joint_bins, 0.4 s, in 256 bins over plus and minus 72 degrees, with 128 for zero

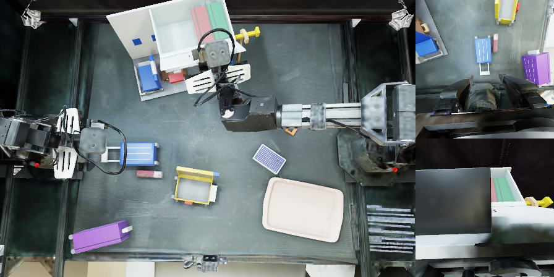R joints -5 19 4 108 -65 -74, 218 9 190, 88 22 -42, 24 -97 0, 19. L joints -11 -44 50 3 68 -13, -21 289 162, -1 -30 -96, -100 -1 1, 62. Camera -112 0 867, 17 1 -99, 1 -100 -1

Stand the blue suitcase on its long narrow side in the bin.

137 112 153 119 142 141 94 124 130 147 128 116 122 253
